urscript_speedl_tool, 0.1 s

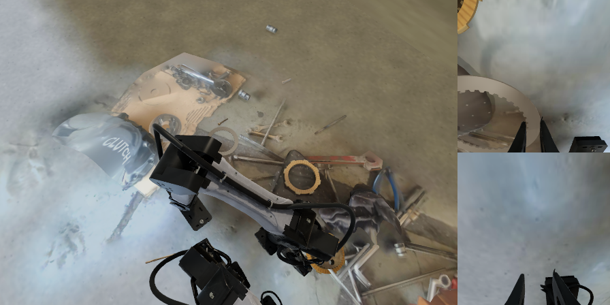R -10 728 -54, 1 100 -1, 85 0 52, 27. L 116 731 70, -4 100 2, -80 -2 -61, 13. Camera 812, 0 92 40, 100 0 0

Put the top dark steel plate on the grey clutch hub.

speedl(in_tool([0.000, 0.000, 0.000, 0.00, 0.00, 0.00]), a=5) # right
rq_move(178) # right
speedl(in_tool([0.134, -0.071, 0.001, 0.01, 0.04, 0.33]), a=5) # left
rq_move(255) # left
